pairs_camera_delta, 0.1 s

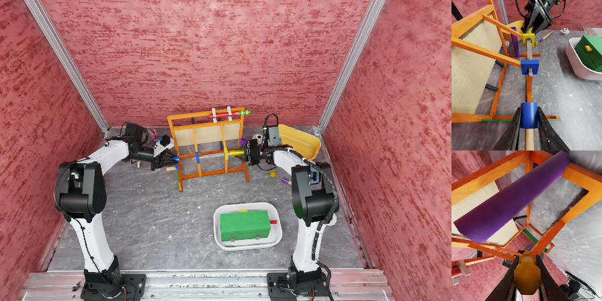R 48 9 964, -75 3 66, 12 99 10, 24. L -208 37 930, 85 20 48, 17 77 -62, 24. Camera 883, 0 -63 -77

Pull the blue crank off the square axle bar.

R: position x=+1 y=-1 z=+0 rotation rx=+0.0 ry=-0.4 rz=+0.5 grip=+22 | L: position x=-1 y=+6 z=-6 rotation rx=-2.5 ry=-4.7 rz=+0.8 grip=-13
